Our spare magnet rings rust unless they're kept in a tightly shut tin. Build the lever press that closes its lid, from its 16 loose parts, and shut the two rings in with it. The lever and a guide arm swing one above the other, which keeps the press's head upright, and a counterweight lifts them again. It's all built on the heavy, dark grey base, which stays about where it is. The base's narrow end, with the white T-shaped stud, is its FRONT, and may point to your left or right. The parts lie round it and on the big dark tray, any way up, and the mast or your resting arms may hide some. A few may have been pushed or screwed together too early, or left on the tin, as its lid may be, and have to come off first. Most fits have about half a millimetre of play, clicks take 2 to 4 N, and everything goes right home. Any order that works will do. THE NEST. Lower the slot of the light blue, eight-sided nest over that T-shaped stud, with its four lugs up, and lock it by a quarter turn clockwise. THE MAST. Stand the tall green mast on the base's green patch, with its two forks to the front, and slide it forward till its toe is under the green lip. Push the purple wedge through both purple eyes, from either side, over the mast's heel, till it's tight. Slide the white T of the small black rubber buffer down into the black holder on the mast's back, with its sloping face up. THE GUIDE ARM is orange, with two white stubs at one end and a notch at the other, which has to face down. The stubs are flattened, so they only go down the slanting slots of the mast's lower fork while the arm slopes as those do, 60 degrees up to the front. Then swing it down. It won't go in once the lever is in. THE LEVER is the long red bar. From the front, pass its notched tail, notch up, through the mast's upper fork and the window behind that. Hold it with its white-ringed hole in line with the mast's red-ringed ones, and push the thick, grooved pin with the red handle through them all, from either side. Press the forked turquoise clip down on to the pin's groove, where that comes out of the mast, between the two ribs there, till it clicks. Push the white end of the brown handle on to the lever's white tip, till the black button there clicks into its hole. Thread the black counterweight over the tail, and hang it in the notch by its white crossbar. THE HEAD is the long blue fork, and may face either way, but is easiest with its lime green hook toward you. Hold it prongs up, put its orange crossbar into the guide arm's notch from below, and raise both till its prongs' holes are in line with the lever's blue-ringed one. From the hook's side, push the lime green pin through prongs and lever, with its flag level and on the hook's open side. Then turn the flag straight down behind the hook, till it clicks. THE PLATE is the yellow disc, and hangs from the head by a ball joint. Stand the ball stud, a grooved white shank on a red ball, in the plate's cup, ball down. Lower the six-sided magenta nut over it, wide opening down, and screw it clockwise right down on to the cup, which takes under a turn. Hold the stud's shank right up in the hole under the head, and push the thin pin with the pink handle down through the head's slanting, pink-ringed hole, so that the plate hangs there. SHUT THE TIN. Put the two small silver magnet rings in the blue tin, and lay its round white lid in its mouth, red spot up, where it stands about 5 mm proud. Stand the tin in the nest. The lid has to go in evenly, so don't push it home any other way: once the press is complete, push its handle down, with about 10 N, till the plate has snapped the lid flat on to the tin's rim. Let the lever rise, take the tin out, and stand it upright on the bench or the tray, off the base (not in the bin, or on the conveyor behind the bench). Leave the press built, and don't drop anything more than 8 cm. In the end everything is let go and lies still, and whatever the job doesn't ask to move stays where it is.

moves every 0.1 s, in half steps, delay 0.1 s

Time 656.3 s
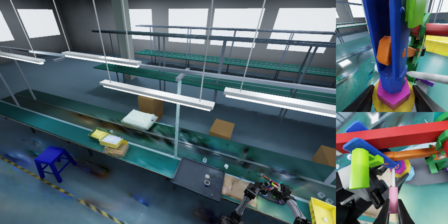C532 R765888480502570572577545454013 L772902498598512518517503402060

R509514502
R507512500
R506508499
R503504500
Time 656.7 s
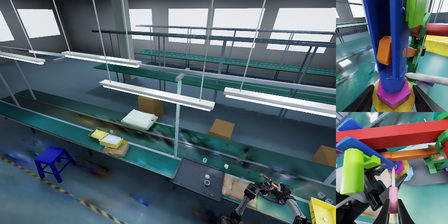C532 R766889480502571570577543454013 L772902498598512518518503402060

hold
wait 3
R500502500
R500500503499502502490
hold
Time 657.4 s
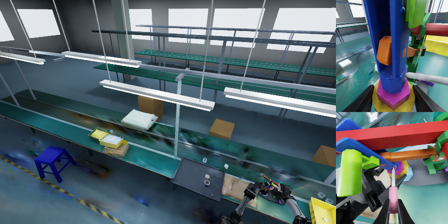C532 R766889480502571570578543454013 L772902498598512518518503402060

R500502503499504504490
hold
R499504502499504504490
R499502502499504504490
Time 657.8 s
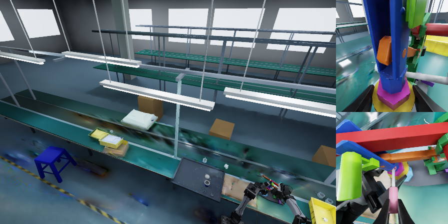C532 R767889481502572570578543454013 L772902498598512518518503402060

R500502503499506504490
R500500503499504504490
R499500502499504504490
hold
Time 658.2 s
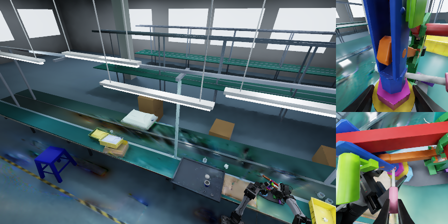C532 R767889481502572570577543453013 L772902498598512518518503402060

hold
hold
R499500502500502503505 L502496501501500498505
R499500504502500504500 L502494501
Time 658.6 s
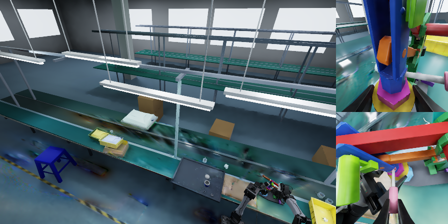C532 R767889481502572570576544452013 L772902498598512518518503402060

R499500504 L500492500
R501500506505498504500 L500490500
R502498507505500504500 L502490501
R501498508506498505500 L502490501
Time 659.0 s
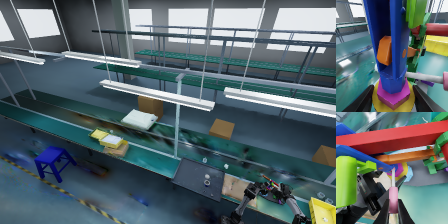C532 R767890481502572569575545451013 L772902498598512518518503402061

R501498508506498505500 L502490501
R501500508508498506500 L502490501
R503498510508500506500 L502490501
R503500510508500506500 L502490501
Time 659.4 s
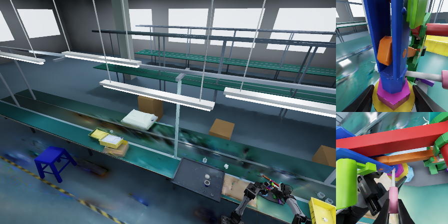C532 R767889482501571570574547452013 L772902498598512518518503402061

R503500512508500503500 L500490500
R505500514509500504500 L500490500
R505500516509500504500 L500490500
R507500518511502506500 L500490500
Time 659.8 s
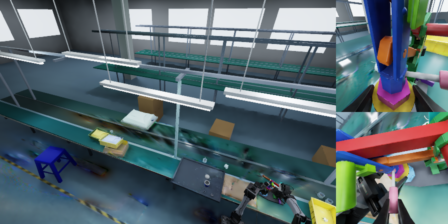C532 R767890482499571571573549452013 L772902498598513518518503402061

R509500522511502506500 L500490500
R511502523511502506500 L500492500
R509502524512502507500 L500492500
R509502524512504507500 L500492500
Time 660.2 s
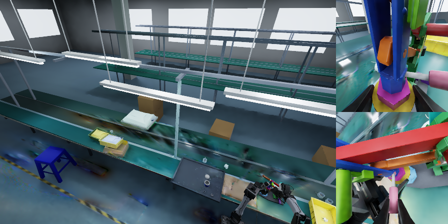C532 R768890484498570572570552452013 L772902498598513518518503402061

R509502524511504508500 L500492500
R511502526513504510500 L500492500
R512504524511504508500 L500492500
R512504521511504508500 L500492500
